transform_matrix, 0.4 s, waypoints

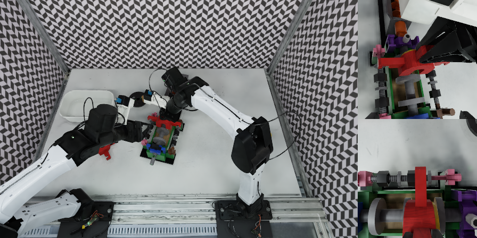R 331 13 170, 12 48 -87, 96 -26 -2, 14. L 256 88 224, 58 -57 -58, -40 -82 40, 68. Camera -119 -39 880, 52 -1 -85, -1 -100 1
right matrix: 0.236 0.965 0.116 0.331 0.839 -0.262 0.476 0.013 0.490 -0.016 -0.872 0.170; gripper: 0.014
left matrix: 0.706 -0.405 0.581 0.256 -0.001 -0.821 -0.571 0.088 0.708 0.403 -0.580 0.224; gripper: 0.068

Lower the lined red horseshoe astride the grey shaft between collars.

right matrix: 0.225 0.965 0.132 0.335 0.835 -0.261 0.484 0.015 0.502 0.001 -0.865 0.159; gripper: 0.000
left matrix: 0.705 -0.405 0.582 0.256 0.000 -0.821 -0.571 0.088 0.709 0.403 -0.579 0.224
